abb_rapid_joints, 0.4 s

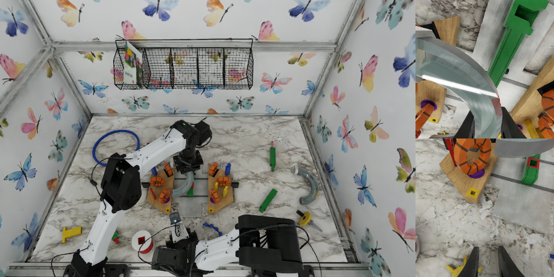R joints 86 107 48 -7 46 55, 139 40 36, 74 25 -63, 34 -94 2, 25. L joints -40 135 124 -80 -1 -60, 350 15 90, 1 3 -100, 34 -94 -2, 29. Camera -122 -60 883, 63 0 -78, 0 -100 0
T_ROB_R: MoveAbsJ [86.5,106.5,48.3,-7.0,45.9,55.4], vmax, fine, tool0;
T_ROB_R: g_MoveTo 25.2;
T_ROB_L: MoveAbsJ [-40.4,134.7,124.1,-80.0,-0.5,-60.1], vmax, fine, tool0;
T_ROB_L: g_MoveTo 29.0;

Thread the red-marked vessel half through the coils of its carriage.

T_ROB_R: g_MoveTo 25.9;
T_ROB_L: MoveAbsJ [-41.2,133.6,118.8,-74.2,0.6,-60.2], vmax, fine, tool0;
T_ROB_L: g_MoveTo 0.0;
